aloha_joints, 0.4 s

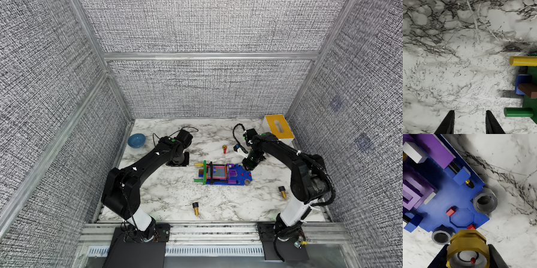R joints 18 101 73 -61 -2 -27, 302 -201 83, 1 4 -100, 70 -71 -2, 38. L joints -29 91 72 -58 -8 -28, 298 166 132, 24 1 -97, 1 -100 -1, 31. Camera -138 52 897, 64 0 -77, 0 -100 -1
[-0.501, 1.597, 1.257, -1.015, -0.132, -0.493, 0.33, 0.312, 1.756, 1.272, -1.066, -0.041, -0.474, 0.40]

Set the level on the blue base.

[-0.501, 1.597, 1.257, -1.015, -0.132, -0.493, 0.34, 0.336, 1.752, 1.125, -0.918, -0.043, -0.424, 0.35]
